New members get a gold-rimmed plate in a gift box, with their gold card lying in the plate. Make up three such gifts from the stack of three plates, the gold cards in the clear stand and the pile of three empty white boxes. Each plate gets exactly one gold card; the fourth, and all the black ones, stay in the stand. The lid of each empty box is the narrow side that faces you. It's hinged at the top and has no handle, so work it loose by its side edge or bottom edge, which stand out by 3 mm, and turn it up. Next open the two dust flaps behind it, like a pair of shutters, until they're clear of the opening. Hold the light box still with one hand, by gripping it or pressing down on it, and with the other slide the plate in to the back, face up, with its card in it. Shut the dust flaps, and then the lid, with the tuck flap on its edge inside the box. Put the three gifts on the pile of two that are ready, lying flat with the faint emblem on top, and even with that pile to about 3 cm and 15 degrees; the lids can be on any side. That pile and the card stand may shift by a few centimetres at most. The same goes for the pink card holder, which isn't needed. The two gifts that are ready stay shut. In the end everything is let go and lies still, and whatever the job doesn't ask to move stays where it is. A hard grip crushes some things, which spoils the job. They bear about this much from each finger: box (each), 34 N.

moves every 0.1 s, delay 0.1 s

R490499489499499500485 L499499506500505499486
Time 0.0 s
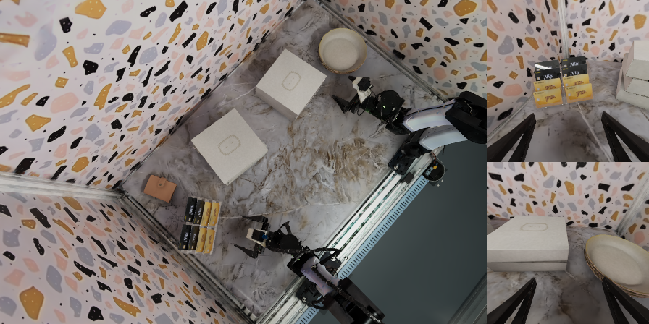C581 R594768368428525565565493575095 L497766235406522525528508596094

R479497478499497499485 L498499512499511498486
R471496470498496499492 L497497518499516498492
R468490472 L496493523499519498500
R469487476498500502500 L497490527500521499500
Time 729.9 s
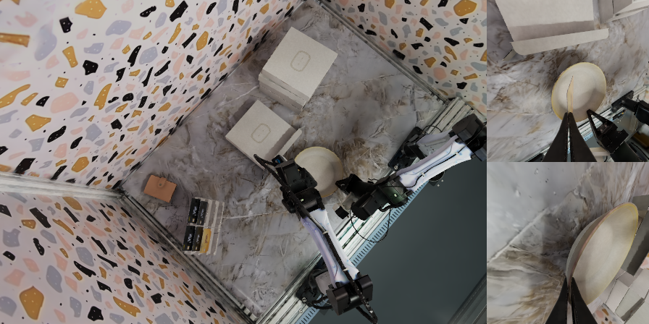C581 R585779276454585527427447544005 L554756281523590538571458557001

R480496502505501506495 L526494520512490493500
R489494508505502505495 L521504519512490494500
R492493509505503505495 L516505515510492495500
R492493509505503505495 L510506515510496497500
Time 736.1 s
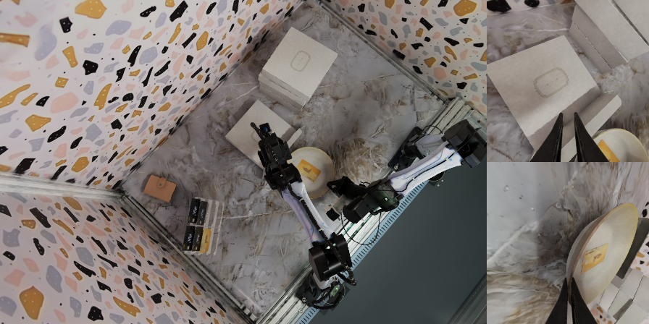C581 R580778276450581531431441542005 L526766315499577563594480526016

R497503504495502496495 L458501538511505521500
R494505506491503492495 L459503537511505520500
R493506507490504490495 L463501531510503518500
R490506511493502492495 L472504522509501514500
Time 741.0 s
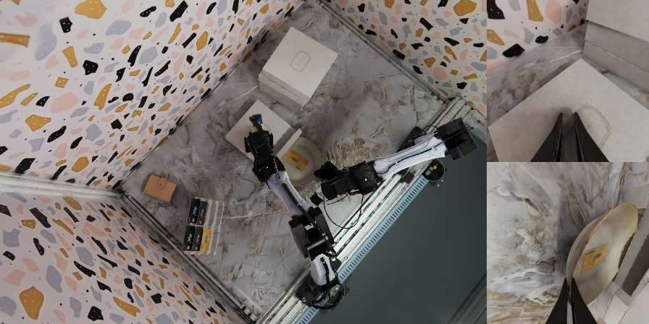C581 R569780287459588524428452551005 L513778330488563577599500515016

R488504510504499504495 L500514492494499498500
R488504510504499504495 L500514492494499498500
R490505509504499504495 L500514492494499498500
R492506509505499503495 L500514492494499498500
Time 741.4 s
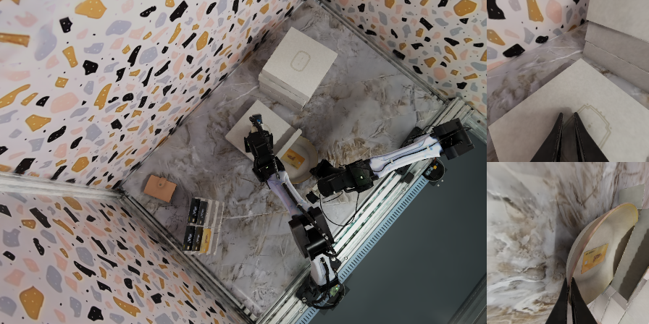C581 R565782290456586525429450550005 L513778330488563577599500515016

R494506509505499503495 L500514492494499498500
R494506509505499503495 L500514492494499498500
R495506509505499503495 L500514492494499498500
R498505508504500502495 L500514492494499498500
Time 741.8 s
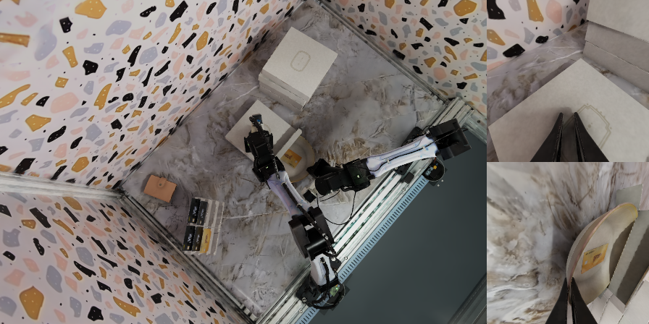C581 R562783291454585527430447548005 L513778330488563577599500515016

R500504507504500502495 L500514492494499498500
R502504506503500501495 L500514492494499498500
R502503506503500501495 L500514492494499498500
R502503506503500501495 L500514492494499498500
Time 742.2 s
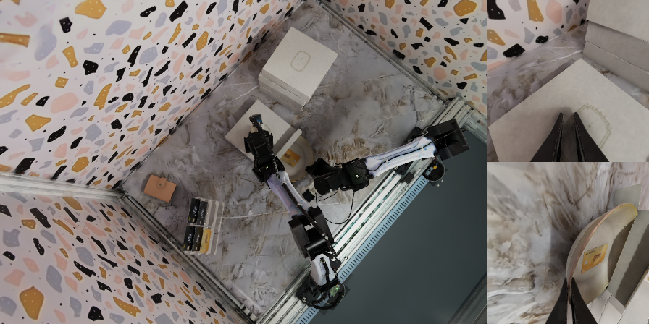C581 R562783291454584527430446548005 L513778330488563577599500515016

R502503505503500501495 L500514492494499498500
R502502504 L500514492494499498500
R502501503 L500514492494499498500
L500514492494499498500
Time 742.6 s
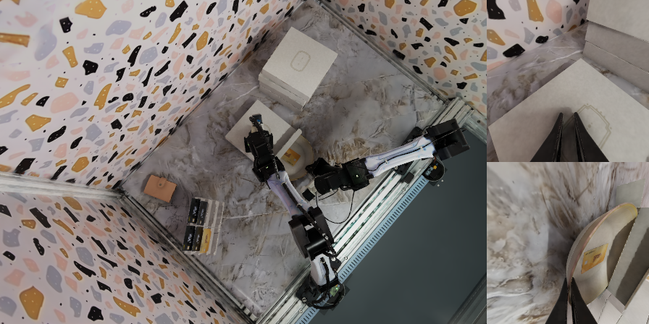C581 R562784293453583529431445547005 L513778330488563577599500515016

L500514492494499498500
L501514492494499498500
L500514492495499498500
L500514492494499498500
R496499503 L500514492494499498500
R491499507 L500514492494499498500
R486500511 L500514492494499498500
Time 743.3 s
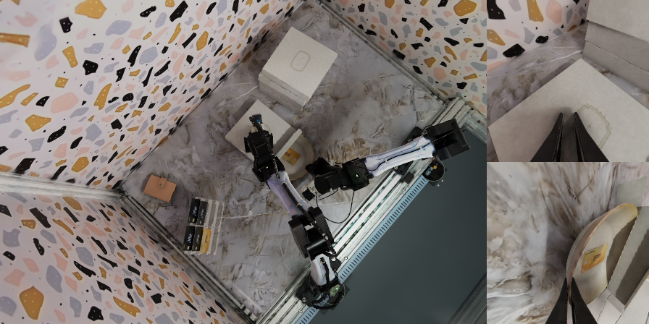C581 R562784294453583530431444546005 L513778330488563577599500516016

R482500510 L500514492494499498500
R478500509 L501514492494499498500
R476500510 L502513493495499498500
R475500512 L502513493495499498500
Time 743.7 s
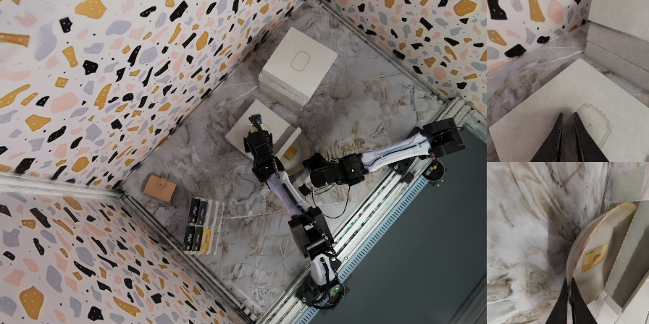C581 R558784299453583531431444547005 L512778330486562577599501517016

R475499512 L504513493495500497500
R474499511 L507513494495501497500
R475499510 L508513494495502497500
R476499509 L508512494495502497500
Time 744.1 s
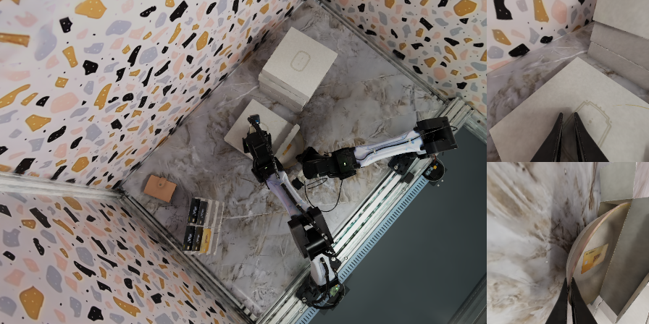C581 R552784304454583531431444547005 L511778330485562577598502518016

R478499508 L507512494495502497500
R481500506 L508512494495501497500
R485499502 L508512494495501497500
R487499501 L507512494495501497500
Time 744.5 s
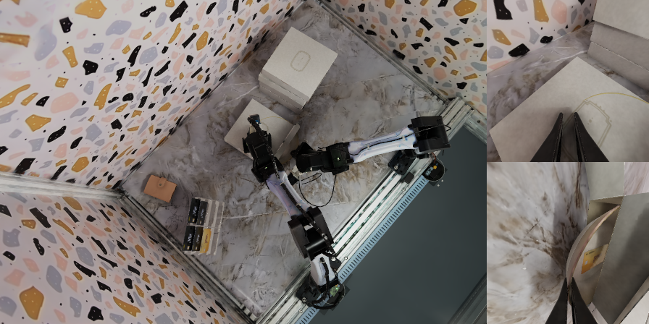C581 R548784307454583531431444546005 L511778330485562577598502518016

R487499501 L507512494495501497500
R486499502 L507512494495501497500
R485499502 L507512494495502497500
R485499502 L507512495495502497500
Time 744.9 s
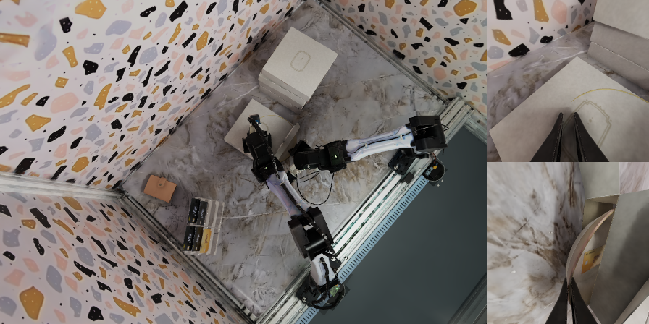C581 R546784309453583531431444546005 L511778330485562577598501518016

R488499501 L507512494495501497500
R491499499 L507512494495501497500
R493499498 L507512494495501497500
R493499497 L507512494495501497500
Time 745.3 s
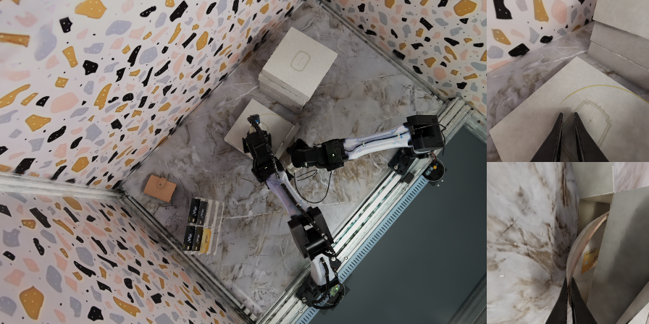C581 R545784310453583531431444546005 L511778330485563577598501518016

R493499497 L507512495495501497500
R494499497 L507512495495502497500
R496500496 L507512495495502497500
R498501496 L507512495496501497500
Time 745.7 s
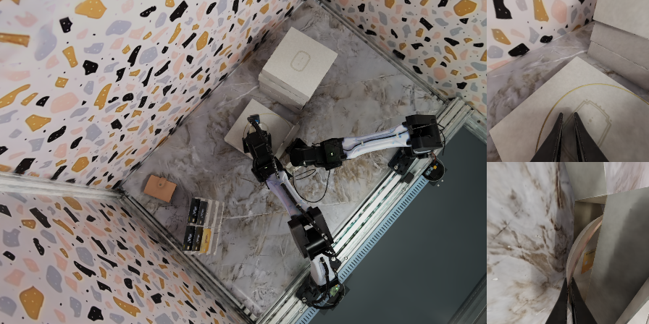C581 R543784310453583530431444547005 L511778330485563576598501518016

R499501497 L507512495496501497500
R500500498 L507512494496501497500
L507512494496502497500
L507512494496501497500
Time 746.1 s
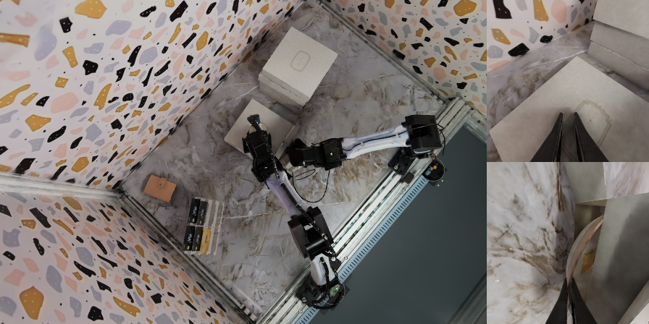C581 R543784310453583529431445547005 L511778330485563576598501518016

L507512495496501497500
L507512495496502497500
L507497494496501497500
L507482494496502497500
L507468494496502497500
L507454495497502498500
L506439497
L505426500504502501500
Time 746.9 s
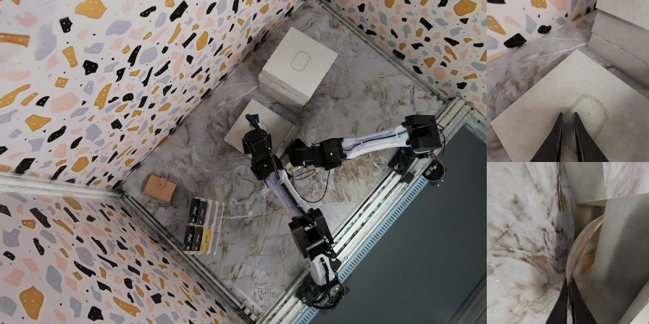C581 R543784310453583529431445547005 L512778326488573568598498519016

L503427506509502503500
L501427512513502505500
L498426518517502507500
L497426522519503508500
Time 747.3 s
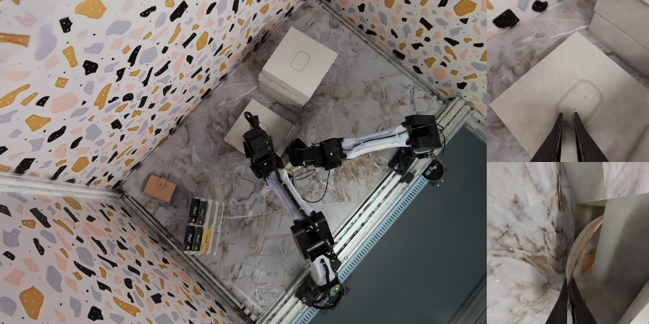C581 R543784310453583529431445547005 L513778321491580559598496520016

L496426524520503509500
L496426524521503509500
L495427525521503509500
L495431525521503509500
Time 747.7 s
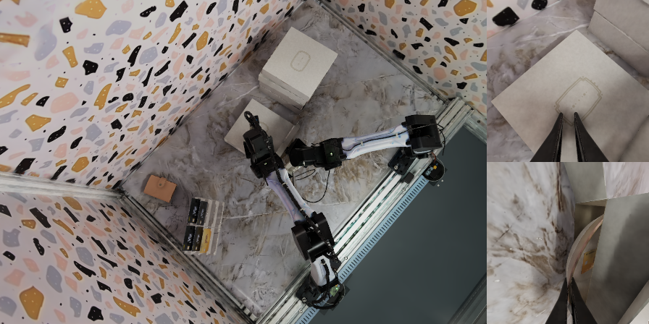C581 R543784310453583529431445547005 L513774321491579561598496520016

L496439523518502508500
L495451505514502505500
L493464488509502503500
L493474479505502502500
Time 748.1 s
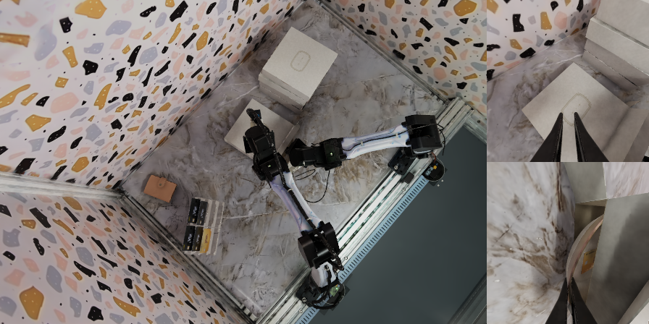C581 R543784310453583529431445547005 L512757324488570571598499518016

L489483469503501501500
L490491464
L492497460
R502493502 L493498459
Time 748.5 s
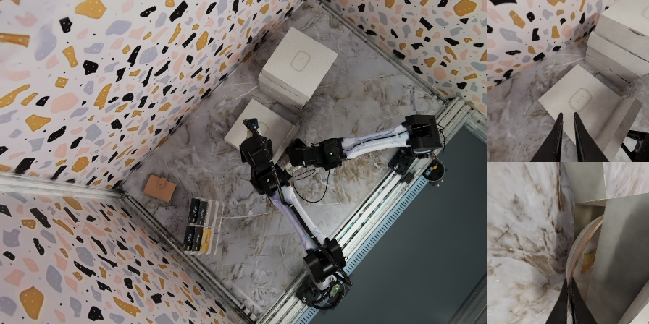C581 R543784310453583529431445547005 L508750312486568572598499520016

R503485503 L492495460
R505479505 L493495460501503501500
R507467507 L497499475501503501500
R509456510 L501505488500504500500
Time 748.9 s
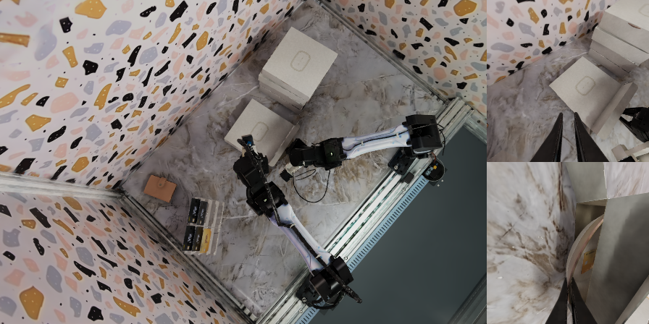C581 R544783309455585528429447547005 L504745299485567572598499521016

R507444512502500503495 L503509500500504500500
R506435514502500505495 L503513502500503499500
R501440512503501506495 L503512503
R499436511503501508495 L503512503
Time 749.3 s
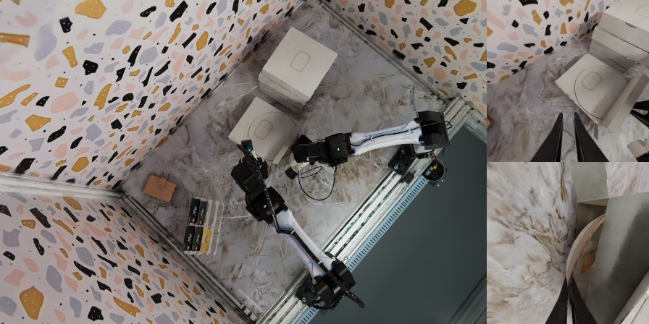C581 R548773311459587527427451547005 L505745298486567573598499519016

R499434511503501508495 L501509503
R500439511503501508495 L499504504
R501436512503501508495 L498502504
R502434513503501508495 L498503503
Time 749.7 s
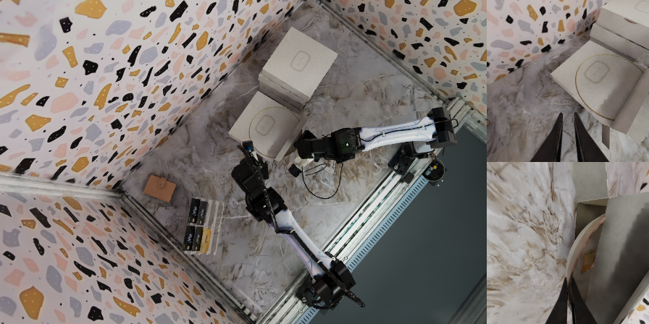C581 R549761311458587527427450547005 L505746298487567573598499518016

R502439513503501507495 L499504502
R505437515503501507495 L499505501
R508436518503501507495 L499505500
R509442518503500507495 L499505500
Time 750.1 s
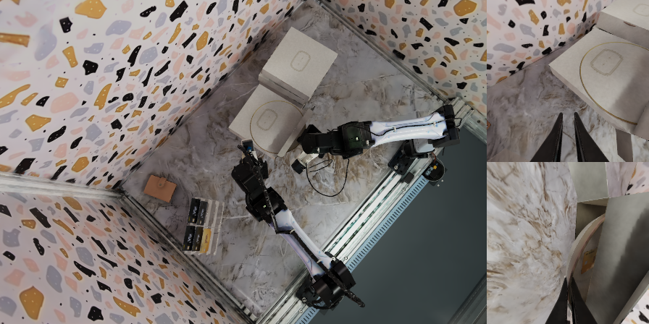C581 R550749313458587527427450548005 L505746298487566574598500518016

R512442523503501507495 L500504500
R515443528503500507495 L500503500
R513448526503500507495
R516452532503500508495
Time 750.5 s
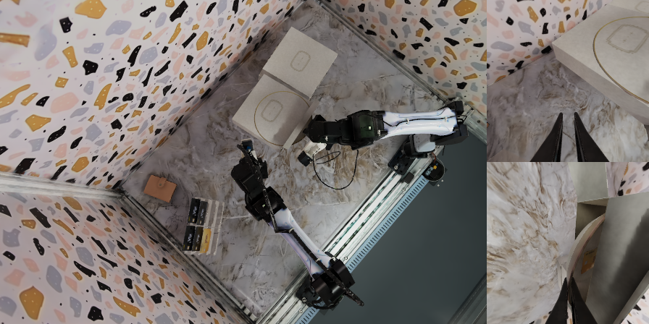C581 R554739319459587527428451548005 L505747299487567573598499518016

R518455535503500508495
R516460532503500508495
R517464538504501508495
R519469542504501508495
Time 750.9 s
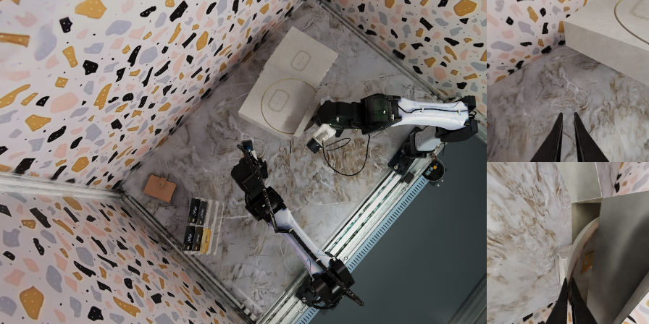C581 R560733328459587527428451549005 L505747299487567573598499518016

R515473536504500508495
R516478536504499507495
R515482535504498507495
R512485531503497507495
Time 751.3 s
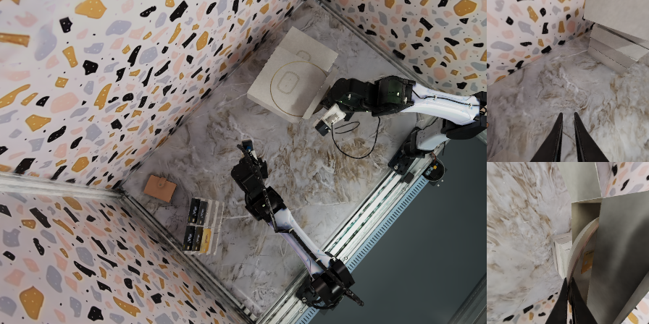C581 R566730339460587528429451551005 L505747299487567573598499518016

R512484535503497508495
R511481537504497509495
R508480532504496510495
R506481531505497510495
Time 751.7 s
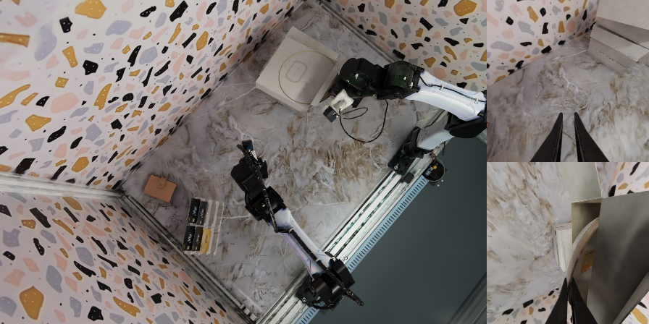C581 R574731351462588528429453553005 L505747299487567573598499518016

R503481527505496510495
R501482524505496511495
R499483522505496511495
R496482516505496511495
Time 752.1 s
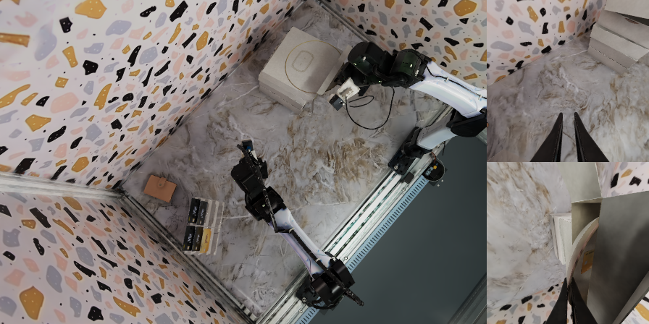C581 R578731358463589528429454553005 L505747299487567573598499518016

R493485511505496511495
R490487507505496511495
R490490506505497511495
R490490507505497511495
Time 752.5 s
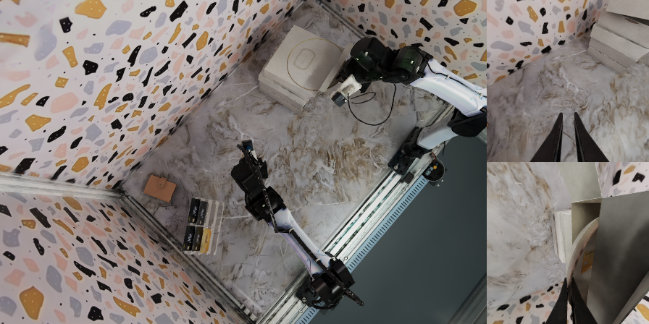C581 R579733359462589527428454552005 L505747298487567573598499518016

R491490508505498511495
R492491508505498510495
R493492508505498510495
R493490507504498509495
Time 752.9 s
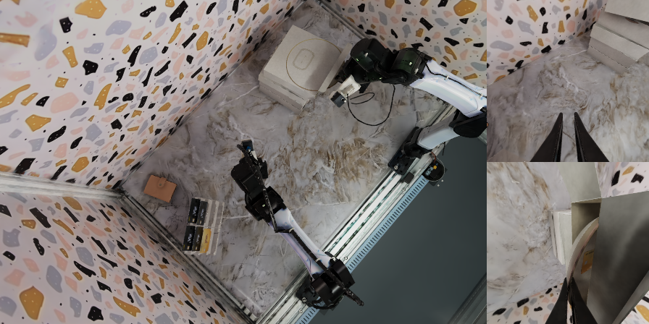C581 R579734360460587528429452551005 L505747298487567573598499518016

R493489506504499508495
R493487505504499508495
R493487505504499508495
R494488505504499508495
R494488505504499508495
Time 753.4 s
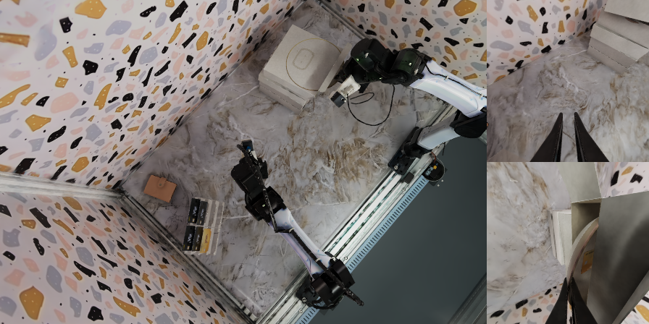C581 R579735361459587528429451551005 L505747298487567573598499518016

R494488504503499507495
R493487504503499507495
R492488504503499506495
R493490503502499505495
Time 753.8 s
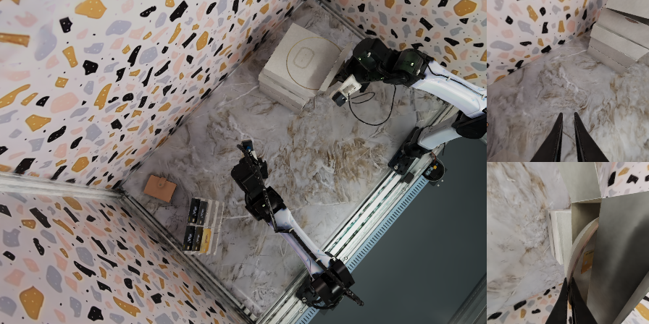C581 R578733361456585529431447549005 L505747298487567573598499518016

R495494502501499503495
R497497501
R499498500
hold
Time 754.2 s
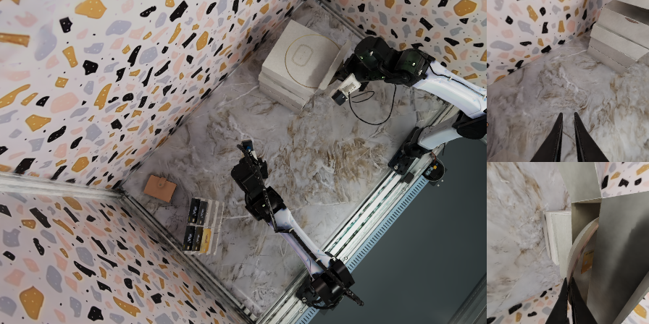C581 R577732362454584529432445548005 L505747298487567573598499518016

hold
hold
hold
hold
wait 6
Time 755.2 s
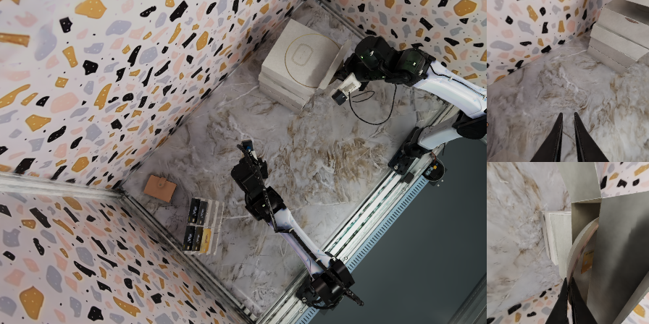C581 R577731362453583530432445548005 L505747298487567573598499518016

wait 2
R501506498500503500495 L508493511502502500500
R501512497500505500495 L516487523505504500500
R502516497500507500495 L520482530507505501500
R503518498500506499495 L524477536509505501500
R501517498501505499495 L523473538510505501500
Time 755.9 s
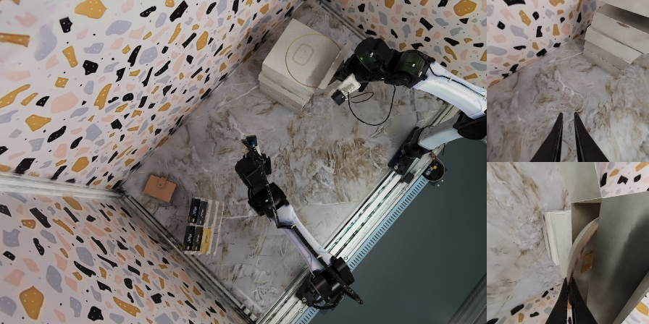C581 R578734362455584531434445551005 L511746305491565575599498513016

R500515498501504500495 L519471538511504501500
R499514498501503500495 L519470538512504501500
R500513499 L520471538512504501500
R500512500 L520472537512504501500
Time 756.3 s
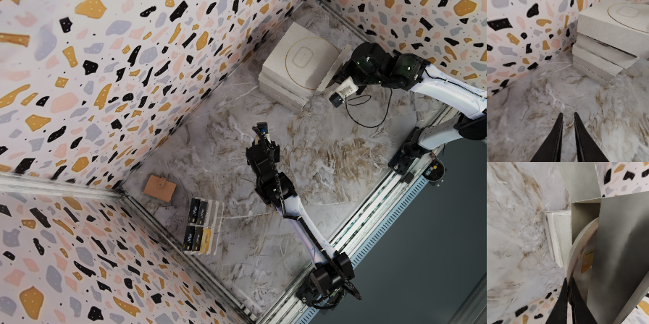C581 R578737361455584531435446553005 L517740315495560580600497508016

R501513500 L521470538512505501500
R501514499 L522469539512505501500
R502514498 L521469537512505501500
R503513498 L522469538513505501500
